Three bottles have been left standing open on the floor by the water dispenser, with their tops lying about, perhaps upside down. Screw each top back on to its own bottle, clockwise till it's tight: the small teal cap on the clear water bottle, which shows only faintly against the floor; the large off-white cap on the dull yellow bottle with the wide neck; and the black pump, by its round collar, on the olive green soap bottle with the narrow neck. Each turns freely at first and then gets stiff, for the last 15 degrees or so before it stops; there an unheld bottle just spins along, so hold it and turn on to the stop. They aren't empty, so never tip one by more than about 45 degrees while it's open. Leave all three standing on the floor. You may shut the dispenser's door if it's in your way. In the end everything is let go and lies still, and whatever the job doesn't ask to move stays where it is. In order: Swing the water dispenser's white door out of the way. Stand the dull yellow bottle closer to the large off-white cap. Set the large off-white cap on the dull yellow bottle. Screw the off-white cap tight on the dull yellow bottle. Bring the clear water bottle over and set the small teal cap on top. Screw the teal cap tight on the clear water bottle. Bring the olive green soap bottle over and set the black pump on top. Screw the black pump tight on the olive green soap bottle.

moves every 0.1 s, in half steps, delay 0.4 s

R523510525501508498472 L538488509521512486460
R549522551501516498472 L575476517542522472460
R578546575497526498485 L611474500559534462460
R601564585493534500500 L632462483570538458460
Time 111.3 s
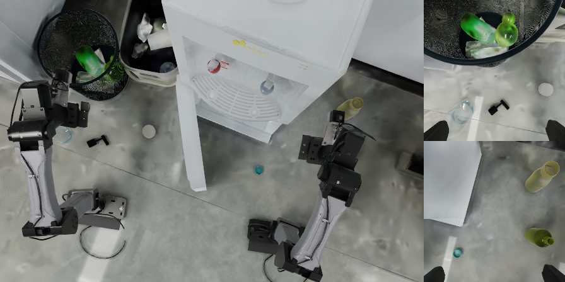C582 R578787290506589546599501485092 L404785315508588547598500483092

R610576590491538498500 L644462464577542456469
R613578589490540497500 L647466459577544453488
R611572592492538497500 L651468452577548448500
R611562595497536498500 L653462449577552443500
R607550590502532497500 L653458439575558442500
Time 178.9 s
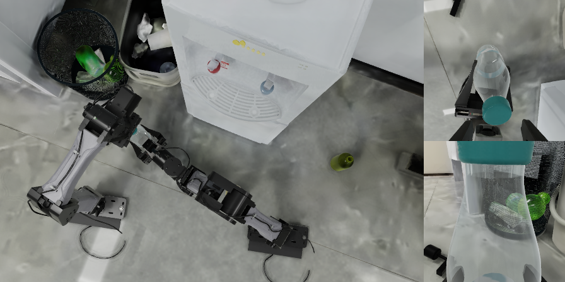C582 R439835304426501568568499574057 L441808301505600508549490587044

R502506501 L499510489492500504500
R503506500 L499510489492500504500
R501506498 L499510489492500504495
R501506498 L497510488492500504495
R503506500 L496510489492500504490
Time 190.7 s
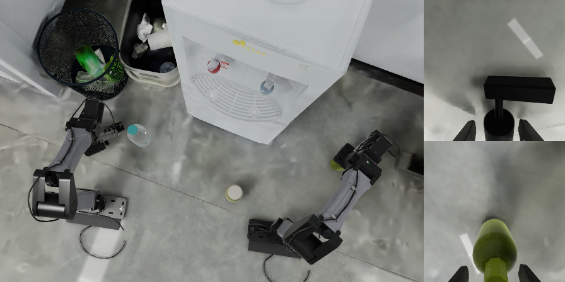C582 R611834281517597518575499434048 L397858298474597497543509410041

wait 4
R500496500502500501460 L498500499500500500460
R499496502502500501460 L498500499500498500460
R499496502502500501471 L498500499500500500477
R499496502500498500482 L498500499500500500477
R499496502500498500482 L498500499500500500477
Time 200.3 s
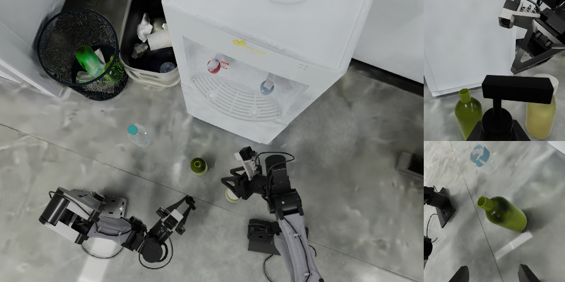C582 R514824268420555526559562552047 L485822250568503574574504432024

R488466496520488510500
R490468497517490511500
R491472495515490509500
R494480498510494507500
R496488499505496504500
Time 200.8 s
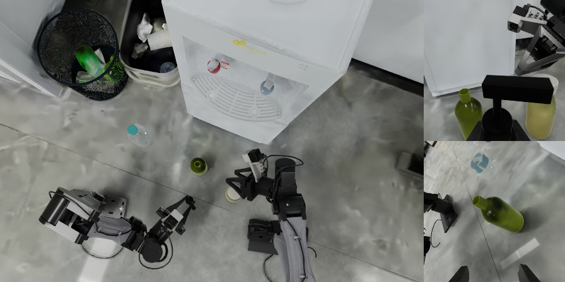C582 R516825268418549529556565551047 L485822250568503574574504432024

R497494500
hold
hold
hold
L512492527495502491490
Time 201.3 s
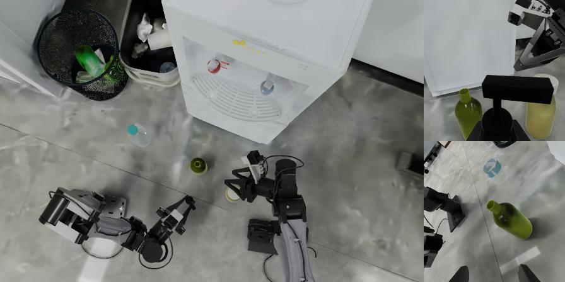C582 R515822267414543528551563559047 L485822250568503574574504432024

L527484554492504481490
L529486583491500478490
L531484594493496477490
L526486591495496481490
L525492589497496485490
L517494576499496489490
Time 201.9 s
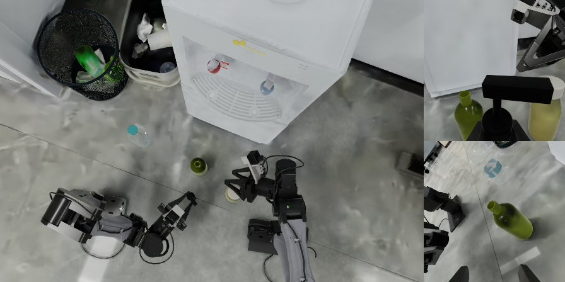C582 R515822267414543528551563559047 L487823257566504575575502434024

L510494563499494492490
L509484535500498490490
L511478516501500488490
L511476506500502487490
L509476505500502487490
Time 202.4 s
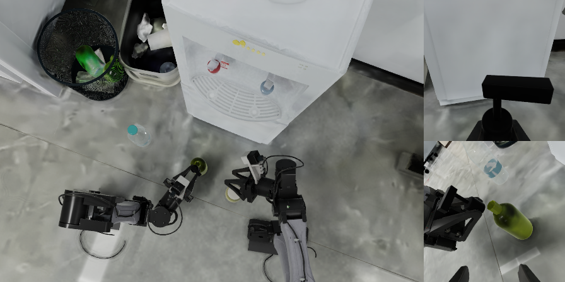C582 R515822267414543528551563559047 L489826275560504580580500440024

L509474505500500487490
L508474506500500487490
L506476505501500488490
L506480502500500490490
L506486499500500493490
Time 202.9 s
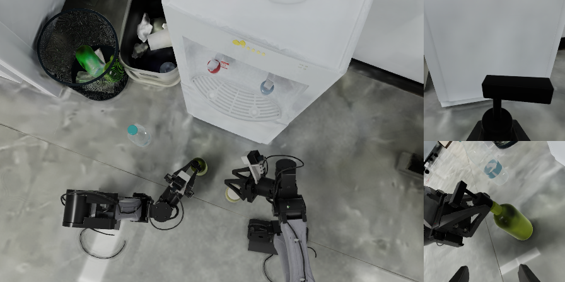C582 R515821267414543528551563559047 L489827277559505580580500441024

L504492501
hold
hold
hold
hold
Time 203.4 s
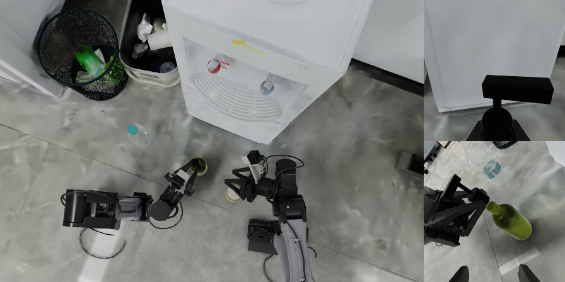C582 R515821267414543529551563559047 L490824278559501580580496441024

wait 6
L501510498499500504490
L504518498500500507490
L504526498500500510490
L503536500500500513490
L501538498500500513490
L501536498500500513490
L500534500500500513490
L500532500500500513490
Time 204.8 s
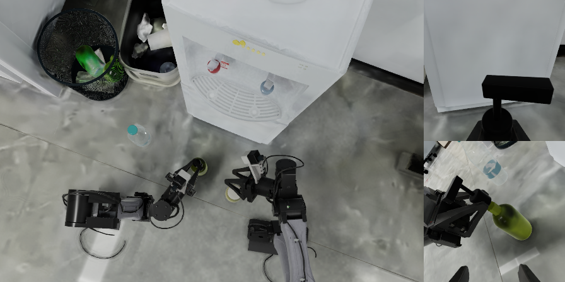C582 R515821267414543529551563559047 L491826278559502580580497441024

L498524499500500510490
L498516499500500507490
L498510499
L498510499
L498510499
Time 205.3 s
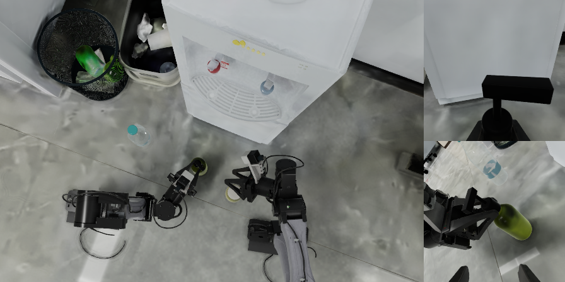C582 R515821267414543529551563559047 L491832278559506580580504441024

L498508499
L498508499
L498508499
L498504499
L497504500
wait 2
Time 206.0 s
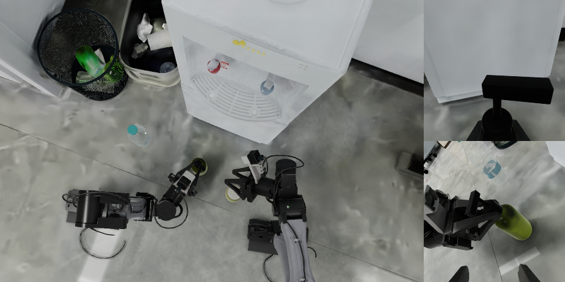C582 R515821267414543529551563559047 L491833278560507580580505440024

R505510509489508481500 L497502500500498500540
R509520517479516461500 L497502500500498500540
R503510522474516442500 L488504506501484498540
R499510524468516433500 L477504513501470496531
R487496523472512425500 L480502513500464490525
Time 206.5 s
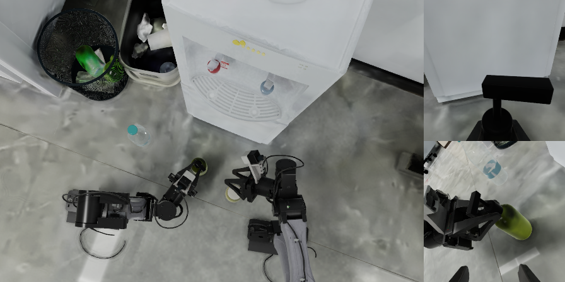C582 R515821268415544529552562558047 L491833278560508580580506440031

R483486522475508421500 L488496506498464486511
R483484532480516421500 L488508503499466484500
R490482545487526422500 L485520503499464484500
R487502513481518423500 L492538501500472487500
R481518478473506424500 L501540498498480486500
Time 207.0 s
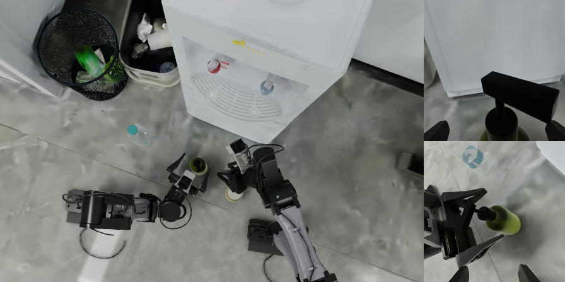C582 R507815273436574521572546553047 L490835279549507587587506451091

R486526466469500428500 L502542497499486489500
R495524476470500431500 L500542497499488489500
R499526494478502443500 L497540498499490492500
R496528502484500452500 L496536499500492493500
R506534492486500462500 L496518499502494491495
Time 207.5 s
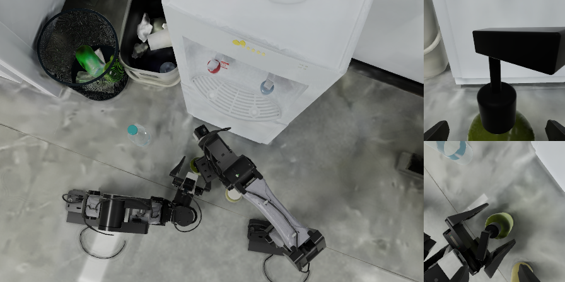C582 R494810277469594513584520551047 L490843279537506593593504463091

R510534490488500470500 L497504498500496490495
R521528486491500475500 L498490499500496487492
R523520490495500481500 L500486497500496487492
R522516491497500485500 L498486499501496488492
R519514492497500485500 L498486499500496490492
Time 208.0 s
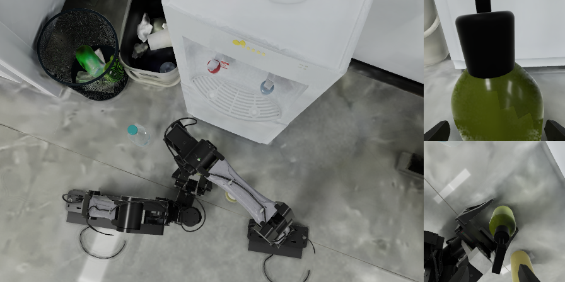C582 R487813279489599505586507551047 L490852279534507594594507465087

R518514493497500485500 L498488499500498493492
R518514493497500485500 L498494499501500496492
R515514494497500488500 L500494497501500496492
R511510496497500490500 L498496499501500498492
R507506498 L498502499500500503492
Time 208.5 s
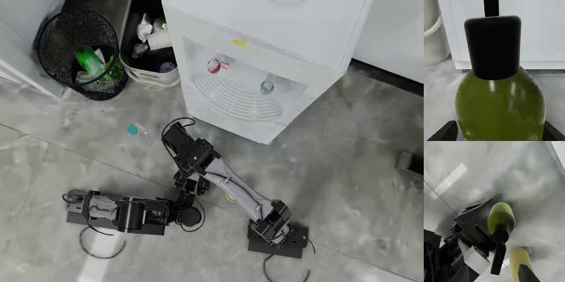C582 R488814279491600503586506551047 L490851279533506594594504466073

R504504498 L499504502501500506492
L499506502501500506492
L499506502501500506492
L499506502501500506492
L499506502501500506495
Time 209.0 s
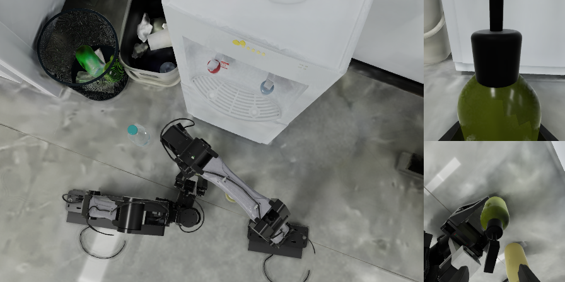C582 R490815278497600502586501551047 L490850279533505594594500467059

L499504502501500506495
L499508502501500506506
L499510502
L499510502
L498510499
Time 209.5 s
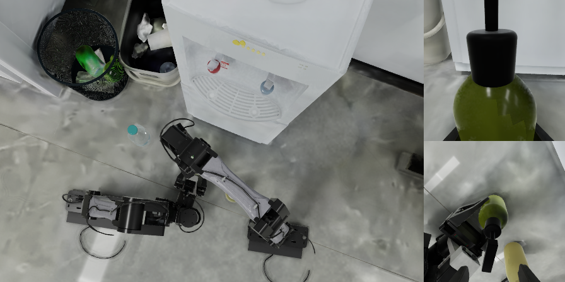C582 R490815278498600502586501551047 L490850279533505594594500467054

L498510499
L497510500
L499510502
L499510502
L498510499
L498510499
L500508500
L499508502
L500508500
L498508499
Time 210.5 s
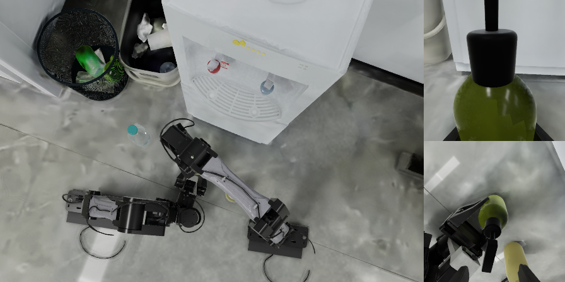C582 R490815278498600502586501551047 L490850279532504595595500468054

L500508497
L498508499
L500508500
L500508500
L500508500
R491520505500502503495 L500508497
R484540511499502502495 L498508499
R483556509 L500508500
R485570509 L500508500
R490570507498500499500 L500508500
R491562505 L500508497
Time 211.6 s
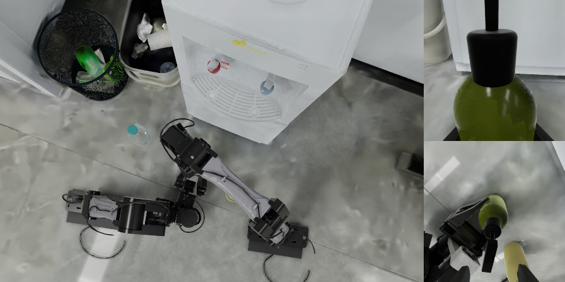C582 R490816278498600502586501551043 L490850279532504595595500468054

R492554504 L500508497
R496552502500500500500 L500508497
R498542499 L500508500
R502532497498500499500 L500508500
R502524497 L500508500
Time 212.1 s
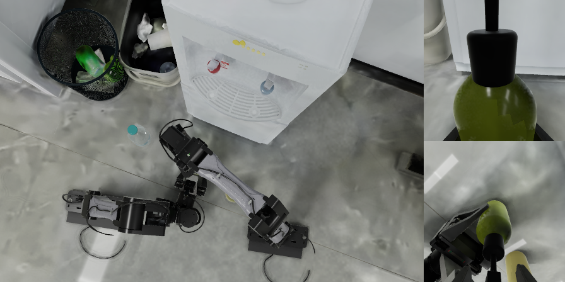C582 R489826278500600500586500550043 L490850279532504595595500468054

R500516497 L500508500
R500516497 L498508499
R500516497 L500508497
R501516498500500500492 L500508497
R501516498500500500492 L500508500
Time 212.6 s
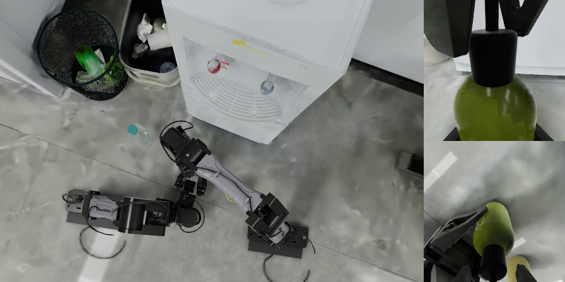C582 R489830278501600500586500551043 L490850279532504595595500468054

R501512498500500500484 L500508500
R499506502499500502484 L500508500
R499502502499500502484 L500508497
R500500500500500500485 L498508499
R499500502500500500485 L500508500
R499500502500500500492 L500508500
R500500500500500500492 L498508499
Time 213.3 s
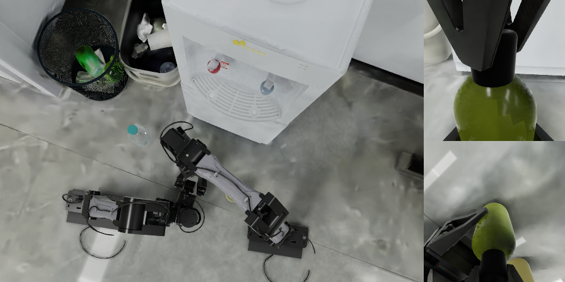C582 R490832278501600499586500551024 L490850279532504595595500468054

R499506502500544500492 L500508497
R499512502500588500490 L498508499
R500512500500626500490 L500508500
R503512500500644500490 L500508500
R503512500498654499490 L500508500
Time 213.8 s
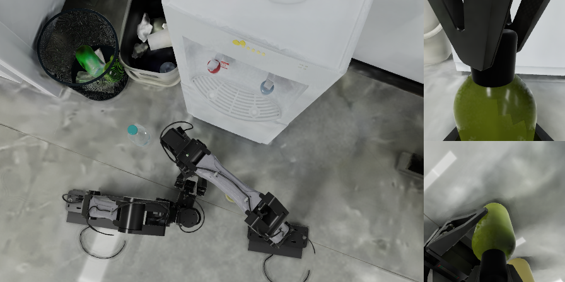C582 R489832278501600499588500548024 L490850279532504595595500468054

R503512500498658499490 L500508497
R503512500498662499490 L500508497
R501512498498664499490 L500508497
R500512500497628500490 L500508500
R499512502499596502490 L496506502501500506500
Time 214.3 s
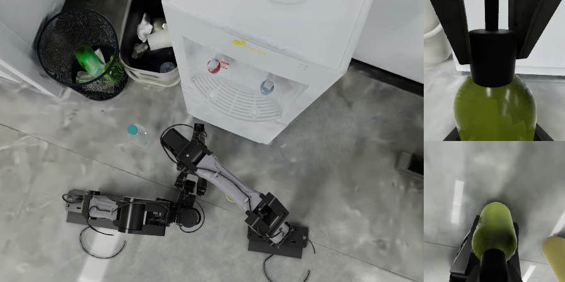C582 R489832278500600500596500472024 L490850279532504595595499468054

R496512502498562503490 L493506502502498507500
R496512502498544503490 L494504501502498507500
R496512502498536503490 L493504502502498507500
R496512502498530503490 L493504502502498507500
R496512502498526503490 L493502502502498507500
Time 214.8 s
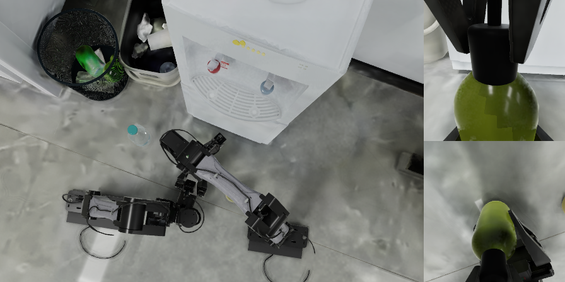C582 R490832277502600500568499427024 L491850278534505594594498466053

R496512502498524503490 L493502502502498507500
R496512502498522503490 L493502502501498506500
R496512502498520503490 L494502501501498506500
R496512502498520503490 L494502501
R496512502498518503490 L494502501
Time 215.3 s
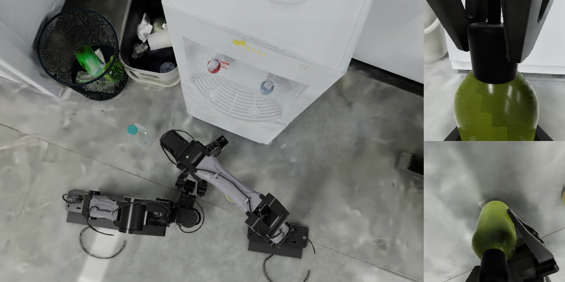C582 R490832277502600500562499421024 L491850278535505594594498465053

R496512502498518503490 L493502502
R496506502498518503523 L493502502501498508539
R496500502498518503523 L493500502501498511539
R506494492494514498516 L496480495500502500522
R521490483489508491500 L508460486497508490500
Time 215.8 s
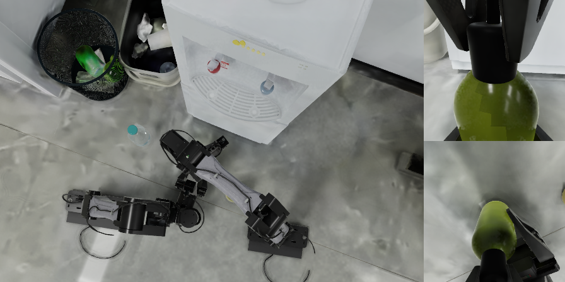C582 R490832277502600500561499420024 L491850278535505594594498465053

R525464481490506490500 L502452474498512493500
R529438479492504491500 L500444464497516490500
R515406491498504499500 L500440454495520486500
R503392500505502506500 L499434449493522482500
R522396484505502509500 L499428449489522474500
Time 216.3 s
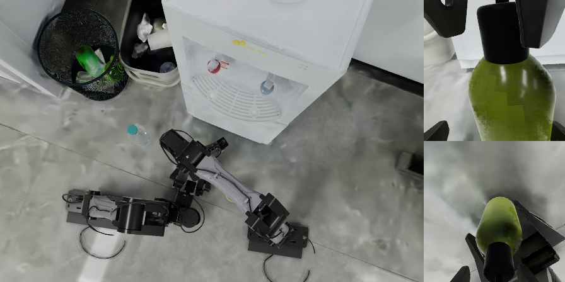C582 R489832277500600500555500417046 L487852278532507594593513467091

R548412464504502508500 L499422446487524467500
R566428447502502504500 L499426452485522463500
R569428442504502505500 L500434454484520462500
R557448455 L508442466484514462500
R544470466 L514448475482510461500
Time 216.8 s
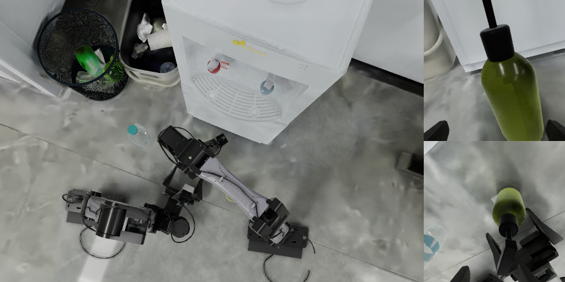C582 R487817279493600505554508416046 L482847271542508590587526457092

R531488476495502496500 L519454485482506461500
R527492481495502496500 L520456487482504461500
R525490481 L521456486480504460500
R523486483 L521456486480504460500
R523484483 L523454487480504460500
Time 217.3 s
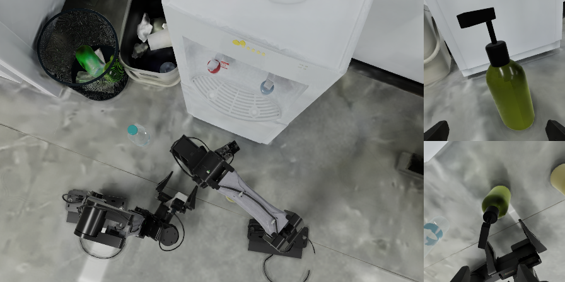C582 R493808274489599509554514417046 L479843266550509586582527450092

R522486484 L521460489482504461500
R517490488 L520472490486504469500
R512498494 L517480491488504476500
R504502498 L513486493491504483500
L512490494494502488500
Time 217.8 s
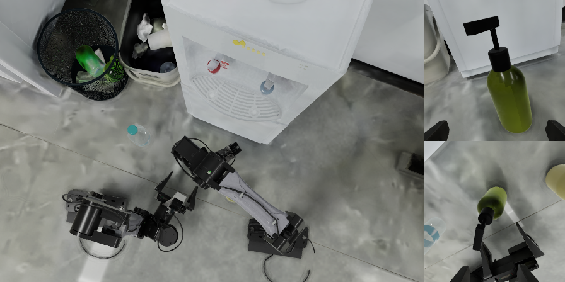C582 R495807272489599509554513417046 L479840265551508586584520449092

L508492496496502492500
R498502503 L507494498
R498502503 L504496498
R498502503
R498502503
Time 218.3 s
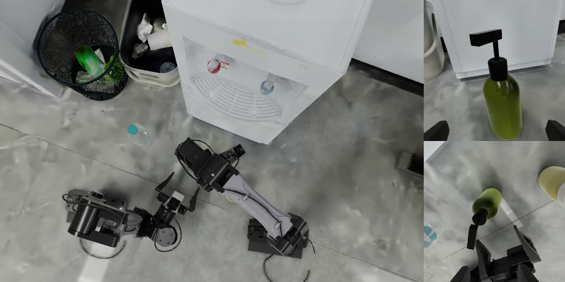C582 R497807271490599508553512416046 L481838264552507585584509447092

R498502503
R498502503
hold
hold
hold
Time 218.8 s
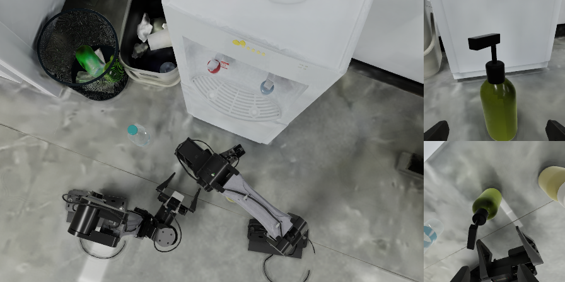C582 R497807271490599508553512416046 L481837264553506585584506447092

hold
hold
hold
hold
hold
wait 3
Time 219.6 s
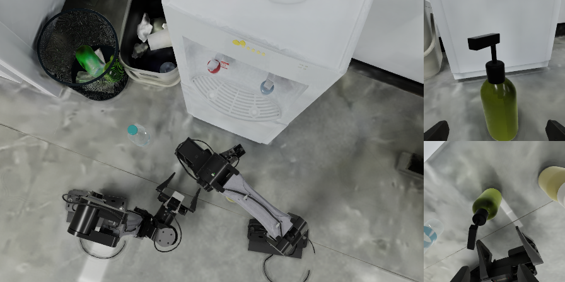C582 R497807271490599508553512416046 L481837264553507585584508447092

done
